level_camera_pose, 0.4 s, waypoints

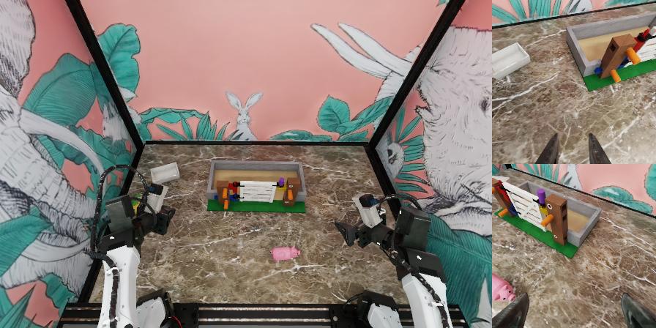R 324 685 350, -43 51 74, 86 -1 51, 91. L -248 708 386, 33 60 73, 93 -8 -35, 29. Camera 884, 0 77 64, 100 -1 0
R581671337457551574586499551091 L438677346533560573593492465029

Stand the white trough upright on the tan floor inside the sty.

L416688378511581557599484504028
